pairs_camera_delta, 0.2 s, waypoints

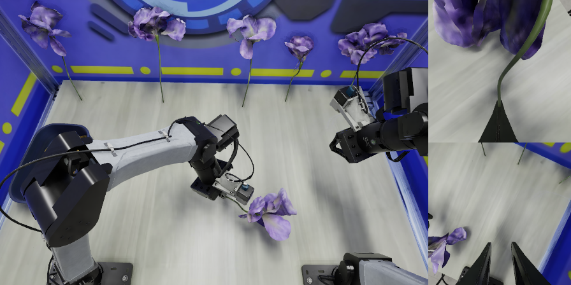R 292 4 578, -16 12 98, 91 -35 20, 33. L 21 142 669, 32 70 64, -56 68 -46, 0. Camera 702, 0 -50 -87

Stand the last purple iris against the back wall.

R: position x=+0 y=+0 z=+0 rotation rx=+0.0 ry=-0.2 rz=+0.1 grip=+1 | L: position x=-21 y=-34 z=-4 rotation rx=+1.6 ry=-0.5 rz=-0.2
